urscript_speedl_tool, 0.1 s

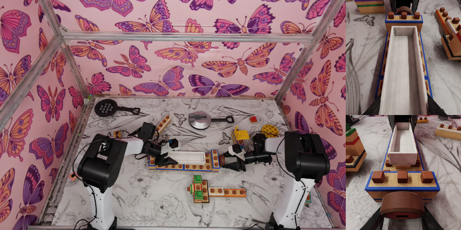R 250 851 431, -92 39 4, 4 -1 100, 51. L 24 835 438, 84 54 -2, -3 0 -100, 52. Camera 879, 1 77 64, 100 -1 0

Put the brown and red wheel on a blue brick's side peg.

speedl(in_tool([0.051, -0.012, 0.050, 0.09, 0.20, -0.04]), a=5) # right
rq_move(157) # right
speedl(in_tool([0.050, 0.012, 0.016, -0.08, 0.15, 0.13]), a=5) # left
rq_move(154) # left
